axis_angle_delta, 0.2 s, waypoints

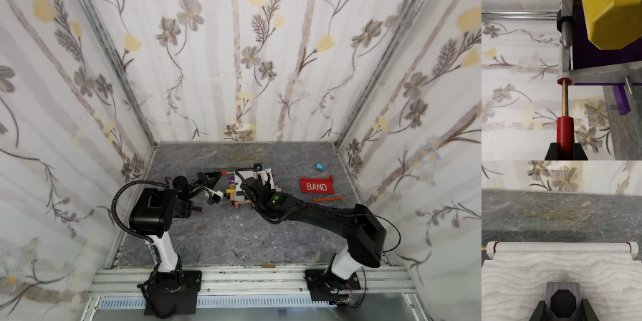R 342 -12 184, 86 6 -50, 8 -100 1, 27. L 396 149 159, 59 -81 1, 1 0 -100, 13. Camera -127 63 893, 64 -2 -77, -1 -100 1

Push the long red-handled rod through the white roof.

right position: 0.0 0.0 0.0; gripper: 1.3
left position: 0.0 -1.6 0.0; rotation: 0.00 0.38 -0.92 1.6; gripper: 0.0
